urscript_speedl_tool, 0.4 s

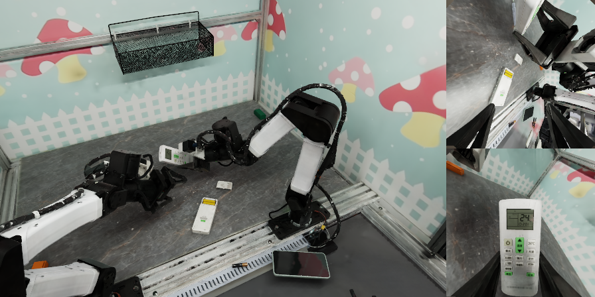R -144 622 725, -95 29 13, -5 -54 84, 53. L -144 609 571, 63 55 54, 57 -81 16, 77. Camera 759, -1 63 78, 100 1 0

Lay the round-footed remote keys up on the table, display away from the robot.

speedl(in_tool([-0.027, 0.024, 0.013, -0.02, -0.60, 0.81]), a=5) # right
rq_move(140) # right
speedl(in_tool([-0.105, -0.005, 0.065, 0.42, 0.26, 0.87]), a=5) # left
rq_move(44) # left
